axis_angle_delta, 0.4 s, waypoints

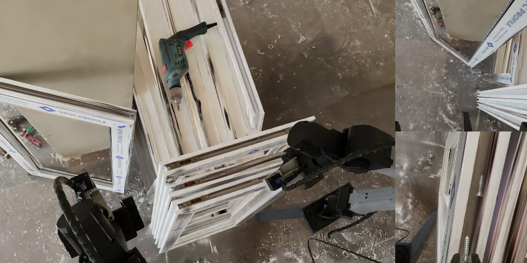R 182 -80 842, 0 27 -96, 100 4 2, 10. L 276 350 921, 50 -1 -86, 0 -100 1, 93. Camera 225 317 1612, 17 -30 -94, -43 -88 21

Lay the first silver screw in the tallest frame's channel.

right position: 0.0 0.0 0.0; rotation: 0.93 -0.36 0.03 0.4; gripper: 1.6
left position: 0.0 0.0 0.0
